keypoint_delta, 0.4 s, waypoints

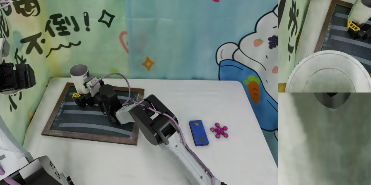R -258 663 596, -78 4 63, 63 0 78, 94. L -344 373 358, -10 81 58, 98 -2 20, 78. Camera 726, -1 76 65, 100 1 0

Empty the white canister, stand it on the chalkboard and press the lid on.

R500500500538500549466500456 L500500500490501497511500502
